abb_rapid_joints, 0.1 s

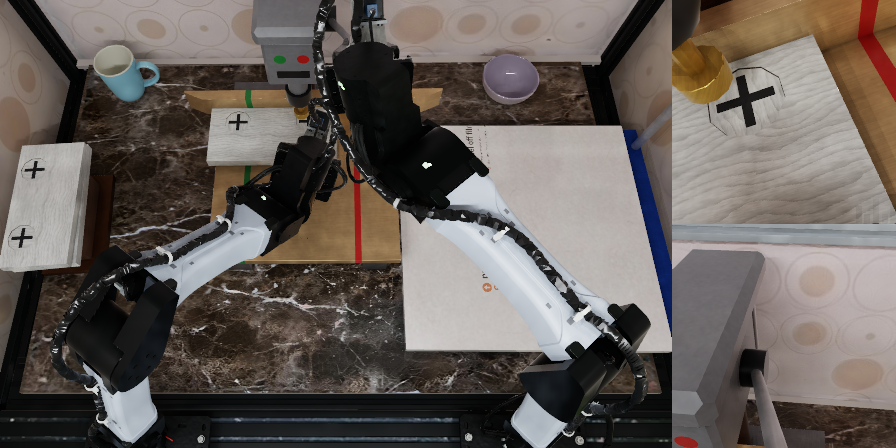R joints 41 104 111 -26 33 10, 460 -38 412, 96 9 -27, 10 -99 1, 32. L joints -37 112 75 -2 -24 -6, 463 40 137, 81 -10 -57, -25 -95 -18, 60. Camera -6 -15 942, 39 1 -92, 0 -100 -1
T_ROB_R: MoveAbsJ [41.5,104.1,111.3,-25.7,33.0,9.6], vmax, fine, tool0;
T_ROB_R: g_MoveTo 31.8;
T_ROB_L: MoveAbsJ [-36.6,112.2,75.0,-2.0,-23.9,-5.6], vmax, fine, tool0;
T_ROB_L: g_MoveTo 60.1;

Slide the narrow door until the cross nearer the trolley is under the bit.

T_ROB_R: g_MoveTo 0.0;
T_ROB_L: MoveAbsJ [-40.7,121.4,85.1,2.0,-29.7,-3.1], vmax, fine, tool0;
T_ROB_L: g_MoveTo 59.5;
